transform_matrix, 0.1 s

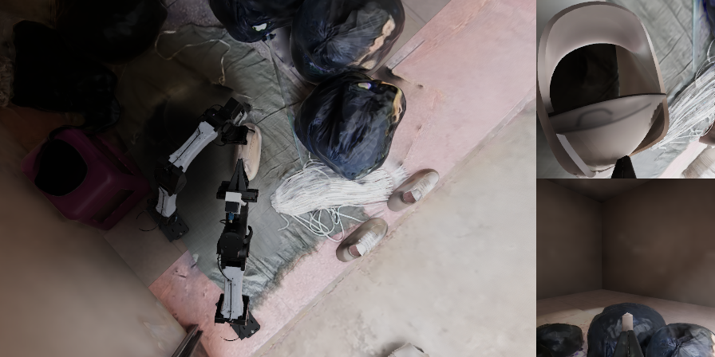R 358 138 651, 62 67 42, 73 -68 1, 2. L 443 285 138, 23 -43 -87, 63 -61 47, 0. Camera 329 -10 1489, 7 9 -99, 79 -61 0
right matrix: -0.290 0.732 0.616 0.358 -0.301 -0.681 0.668 0.138 0.909 0.008 0.418 0.651; gripper: 0.002
left matrix: 0.738 0.634 0.232 0.443 0.663 -0.613 -0.430 0.285 -0.130 0.471 -0.872 0.138; gripper: 0.000

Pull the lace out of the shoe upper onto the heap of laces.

right matrix: -0.282 0.734 0.618 0.361 -0.290 -0.680 0.674 0.142 0.915 0.011 0.404 0.645; gripper: 0.000
left matrix: 0.737 0.637 0.225 0.440 0.664 -0.622 -0.415 0.287 -0.124 0.455 -0.882 0.131
